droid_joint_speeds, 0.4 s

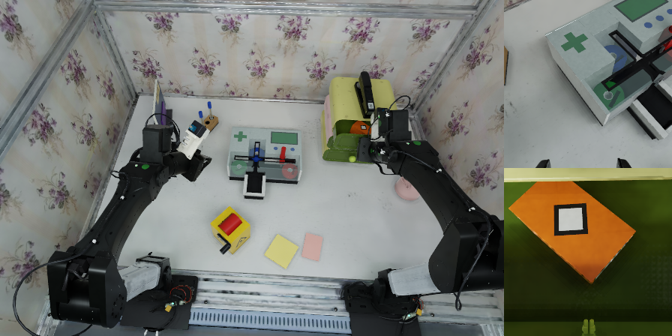R joints 6 83 66 -34 5 7, 387 -273 175, 63 -2 -78, -4 -100 0, 45. L joints -5 66 49 -25 24 20, 323 208 191, 64 -46 -61, -58 -81 0, 40. Camera -157 49 885, 54 2 -84, 5 -100 1

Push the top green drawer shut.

[-0.03, 0.23, 0.21, 0.03, -0.02, -0.02, 0.53, 0.00, 0.00, 0.00, 0.00, 0.00, 0.00, 0.59]
